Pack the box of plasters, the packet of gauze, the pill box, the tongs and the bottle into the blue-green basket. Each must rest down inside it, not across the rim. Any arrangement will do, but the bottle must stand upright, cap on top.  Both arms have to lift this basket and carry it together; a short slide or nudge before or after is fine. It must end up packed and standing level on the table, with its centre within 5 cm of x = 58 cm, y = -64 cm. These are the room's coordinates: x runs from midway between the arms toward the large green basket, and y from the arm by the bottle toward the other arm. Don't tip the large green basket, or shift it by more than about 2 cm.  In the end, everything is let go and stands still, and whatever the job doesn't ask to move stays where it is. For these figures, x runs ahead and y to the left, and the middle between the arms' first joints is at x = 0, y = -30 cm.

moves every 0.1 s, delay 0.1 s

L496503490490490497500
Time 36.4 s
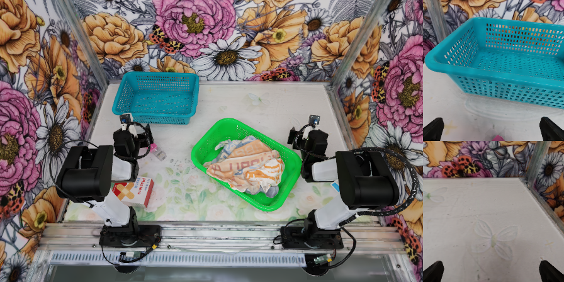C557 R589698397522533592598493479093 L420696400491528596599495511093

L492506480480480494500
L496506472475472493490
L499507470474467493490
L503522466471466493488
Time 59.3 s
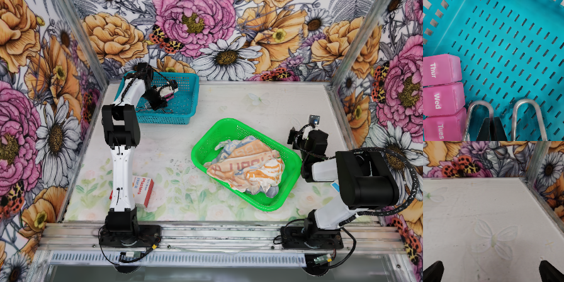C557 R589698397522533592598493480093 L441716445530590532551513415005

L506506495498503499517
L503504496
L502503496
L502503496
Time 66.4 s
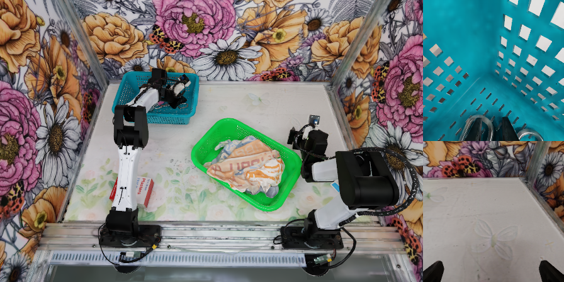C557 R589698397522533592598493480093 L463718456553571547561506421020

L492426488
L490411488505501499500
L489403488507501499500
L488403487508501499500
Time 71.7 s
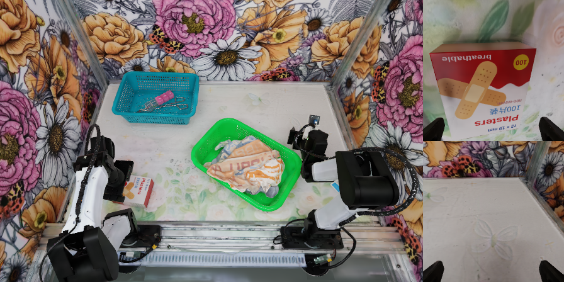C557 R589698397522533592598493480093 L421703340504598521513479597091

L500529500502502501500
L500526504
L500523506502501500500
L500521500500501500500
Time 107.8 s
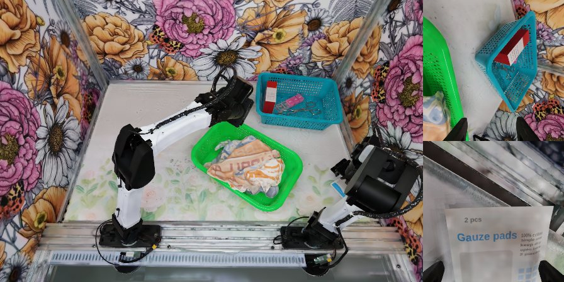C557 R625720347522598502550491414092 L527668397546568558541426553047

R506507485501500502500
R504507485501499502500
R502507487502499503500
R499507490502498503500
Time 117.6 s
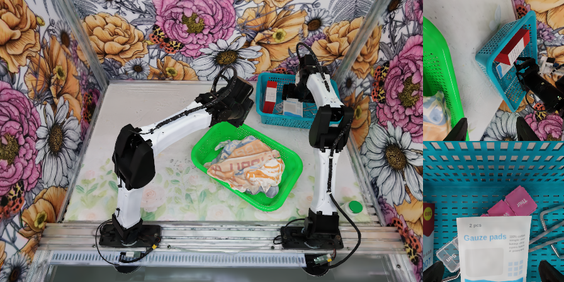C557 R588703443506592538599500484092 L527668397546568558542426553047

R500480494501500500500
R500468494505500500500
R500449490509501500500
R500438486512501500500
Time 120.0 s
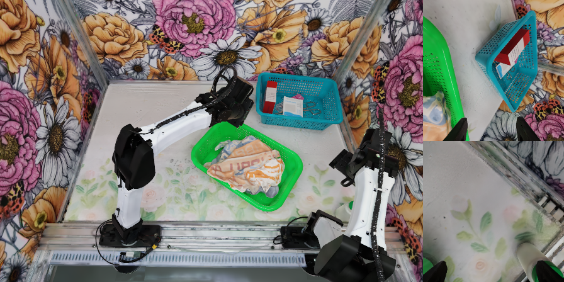C557 R609684339532590530564503423086 L527668397546568558542426553047

R505517453492505506500
R504515460493504506500
R502513469494504506500
R502513476495504506500
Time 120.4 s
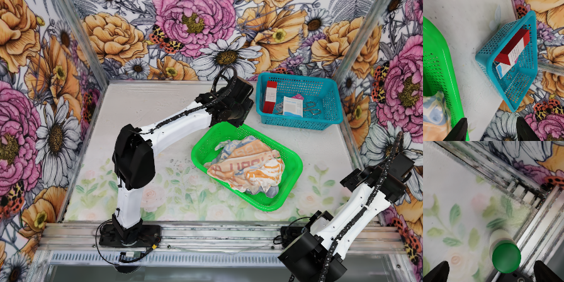C557 R614686323536590524553501415082 L527668397546568558542426553047

R499511486495502506500
R497509493496500506500
R495508498497499506500
R495508498497499506500
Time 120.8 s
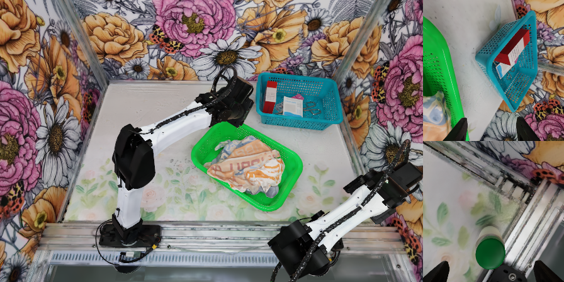C557 R615686319537591521550499413082 L527668397546568558542426553047

R495508498497499506500
R496508498497500506500
R496508498497500505500
R498506499498500504500
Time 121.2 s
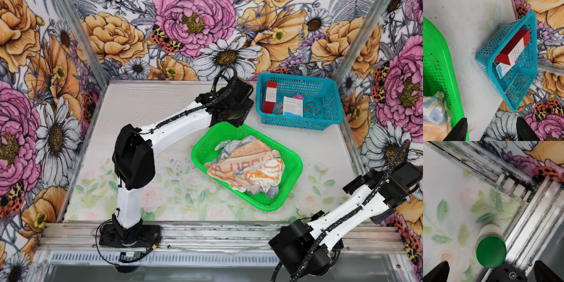C557 R614687319535592520551500414082 L527668397546568558542426553047

R498503499
hold
hold
hold
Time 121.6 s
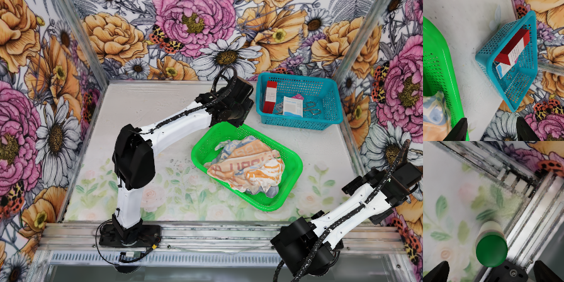C557 R614689318532593519551500414082 L527668397546568558542426553047

hold
R503508502501500498500
R506516504502500497500
R507524505502499496500
R509525506503499495500
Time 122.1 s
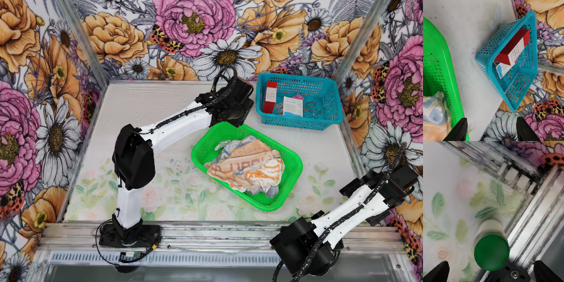C557 R613693318530594518551500414082 L527668397546568558542426553047

R509525507503499494500
R509526507503500495500
R507522505502500496500
R505518503502500497500
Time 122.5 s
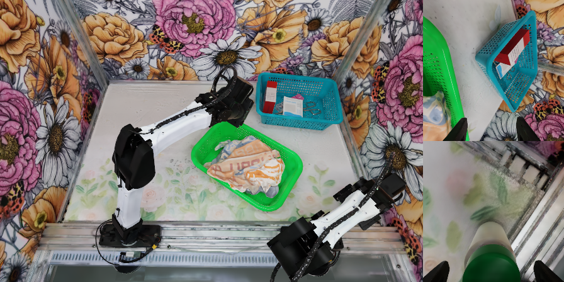C557 R612704318529594517551500414082 L527668397546568558542426553047

R506508504502500496495
R507501504502500496495
R507497505502500496492
R507497504502500496492
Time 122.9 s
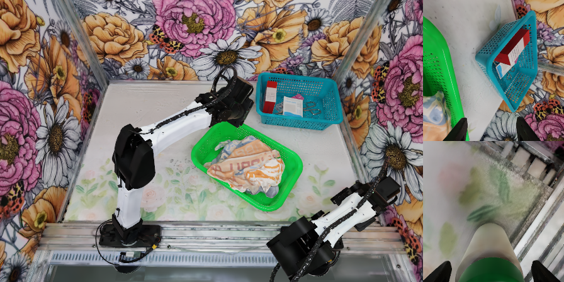C557 R612708318529594517551500414077 L527668397546568558542426553047

R506497504502500497492
R505497503502500497492
R504498503501500498492
R503498502501500498492
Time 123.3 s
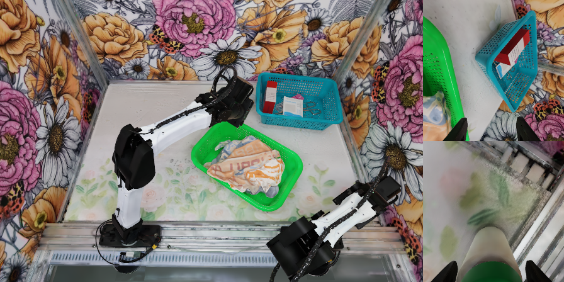C557 R613708318531593518551500414066 L527668397546568558542426553047

R502499501501500499492
R501500500500500500492
R500500500500500500492
R499500500500500500492
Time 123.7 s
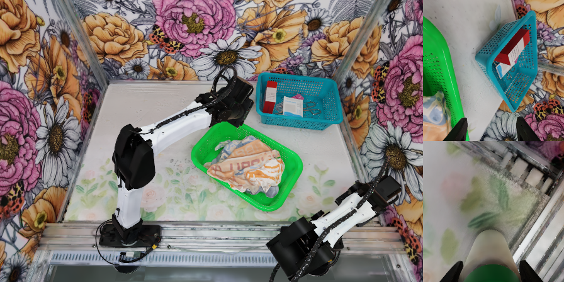C557 R614707319532593519551500414055 L527668397546568558542426553047

R499501500500500500492
R499500499500500500492
R499500499500500500492
R499501500500500500495
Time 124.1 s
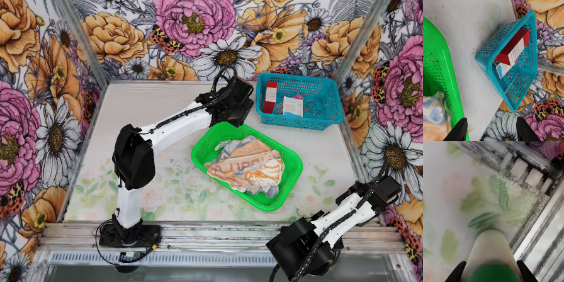C557 R614707319532593519551500414048 L527668397546568558542426553047

R499501500500500501506
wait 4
R496489498499501502500
R493477495498501504500
R496469498498502503500
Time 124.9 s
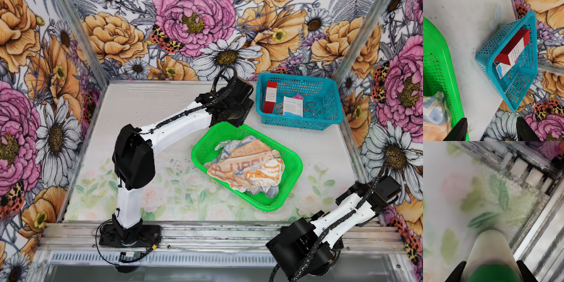C557 R614707319532593519551500414048 L527668397546568558542426553047

R501464504500503500500
R502466514501501498500
R502467522501498498500
R502464536501495498500
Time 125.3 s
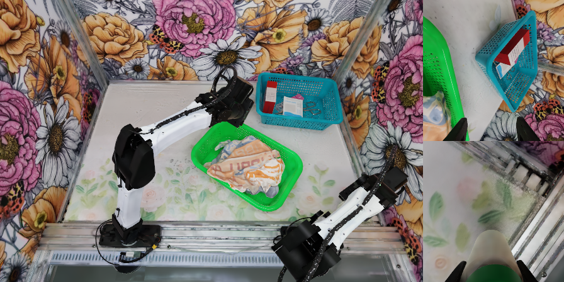C557 R613698322529593520554501416048 L527668397546568558542426553047

R503461546501493497500
R502458557501490497500
R501455562501488497500
R501453563501487497500
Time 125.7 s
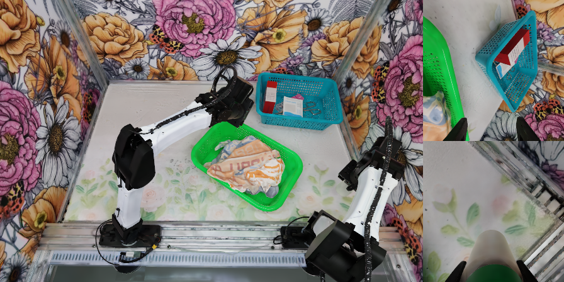C557 R611688338524594524567501426048 L527668397546568558542426553047

R501453562501487497500
R501457561502487496500
R500462562502486496500
R498471566501483497500
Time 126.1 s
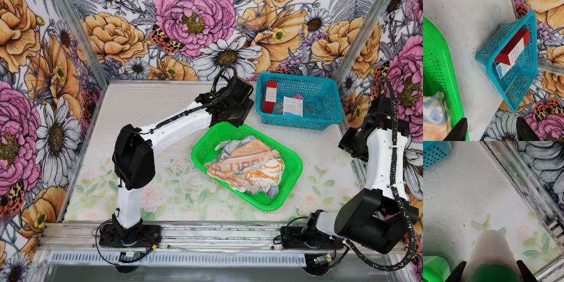C557 R611675361520593529579502438048 L527668397546568558542426553047

R498476572502481497500
R497485575502479497500
R495491575502478498500
R494494570501479498500
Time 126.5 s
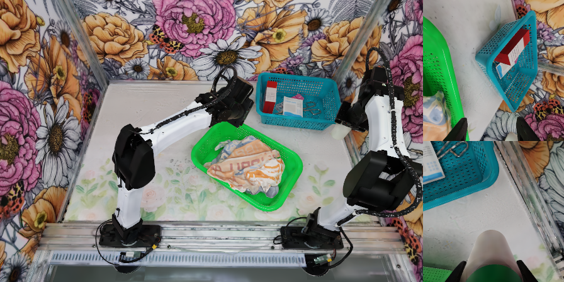C557 R611671382517593532588501452048 L527668397546568558542426553047

R495494565501481498500
R495494556502483498500
R495495551502484499500
R496498542502486499500
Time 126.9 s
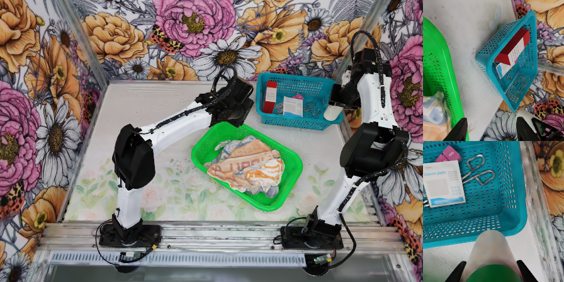C557 R611672405511593535595500469048 L527668397546568558542426553047

R497501537502488499500
R497506528502491499500
R498508524502494499500
R498510522503496499500
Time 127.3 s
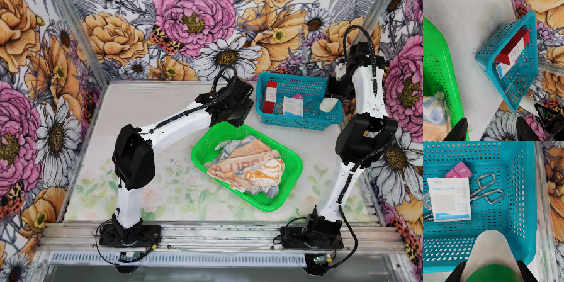C557 R611676419507593537598500481048 L527668397546568558542426553047

R500509523505497498500
R501518523507498498500
R502529522507498498500
R501542517504499499500
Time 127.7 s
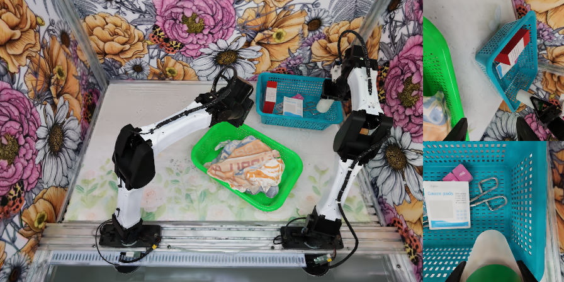C557 R611684423506593537599500483048 L527668397546568558542426553047

R501541517504499499500
R501536515505499498500
R500535512504499499500
R499526507502499499500
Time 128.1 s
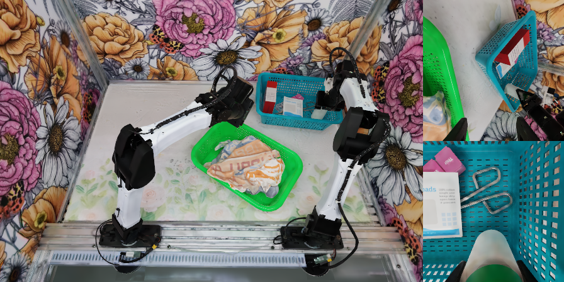C557 R611699423505594534599501483048 L527668397546568558542426553047

R499517506501499499500
R499506506502499499521
R499501505502499499521
R500500504502499499513
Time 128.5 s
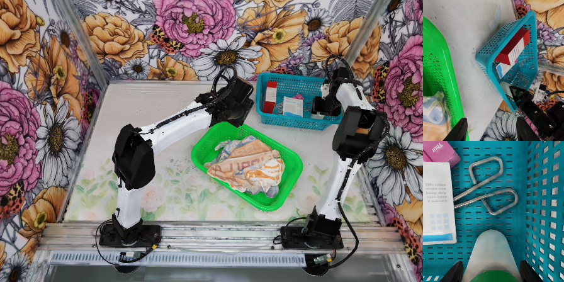C557 R611705423505594534599501483055 L527668397546568558542426553047

R499500503
R499500503
R499499503
R499498503
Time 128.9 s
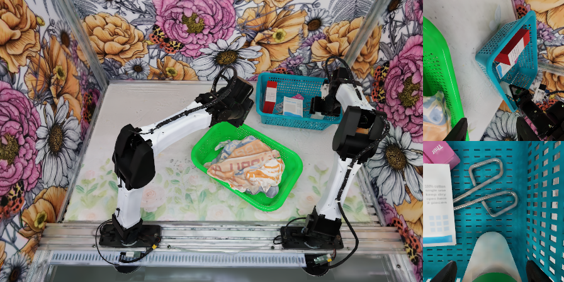C557 R611706424505594535599500483068 L527668397546568558542426553047

R500499502
hold
hold
hold
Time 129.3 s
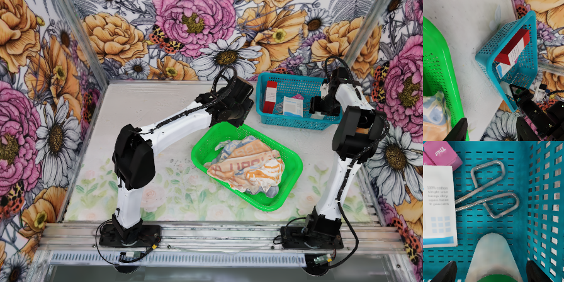C557 R610706424505593535599500484068 L527668397546568558542426553047

hold
R499489495497500501500
R498479489495500501500
R498461487495500501500
R497450485495500501500
R497445483497501501500
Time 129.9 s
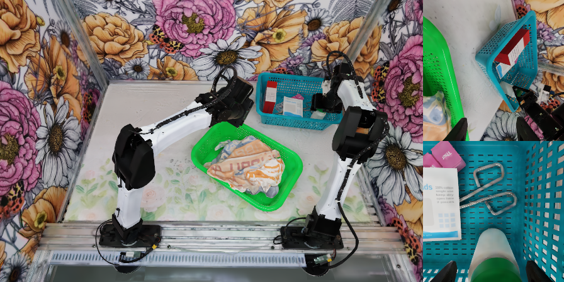C557 R610699424505594534599500484068 L527668397546568558542426553047

R497446480498501500500
R496455475499501500500
R496455474
R496455471502501499500
